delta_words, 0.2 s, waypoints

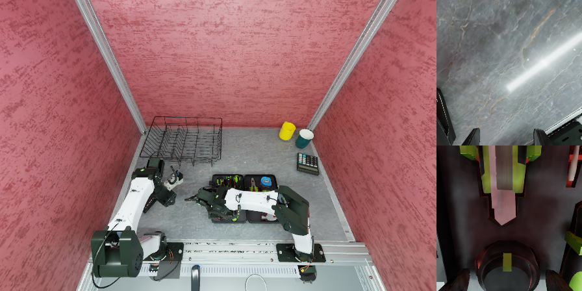R 20 867 270, 2 99 13, 100 -2 0, 68. L -220 787 308, 15 99 5, 79 -9 -60, 46. Camera 898, 1 78 62, 100 -1 0

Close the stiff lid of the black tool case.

R right 5 up 39 away 1 tipaway 0 open 1 L right 31 down 4 near 3 tipaway 4 cw 10 tipright 9 open 1
